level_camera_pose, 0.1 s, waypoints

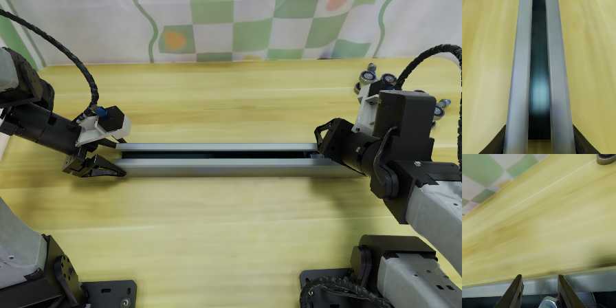R 187 481 355, -22 63 75, 87 47 -13, 37. L -199 528 329, 71 70 1, 2 0 -100, 55. Camera 554, 1 84 55, 100 -2 0
R547620339478563575587547487037 L450632332571570501502500400055

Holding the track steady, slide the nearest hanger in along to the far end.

R539621339483562577587546482039 L450632332571570502502500400013
